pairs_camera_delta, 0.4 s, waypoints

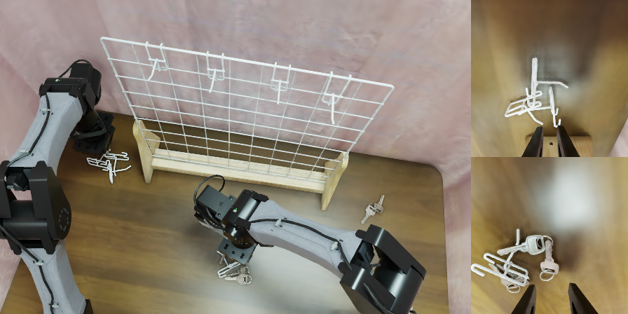R 17 200 892, 0 41 91, 50 -79 36, 35. L -323 -23 959, -1 41 91, 17 -90 40, 16. Camera 947, 1 -40 -92

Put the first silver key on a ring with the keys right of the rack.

R: position x=+1 y=+18 z=+34 rotation rx=-0.1 ry=-0.4 rz=-0.9 grip=+1 | L: position x=+0 y=-1 z=+0 rotation rx=-0.1 ry=-0.1 rz=+0.0 grip=+1
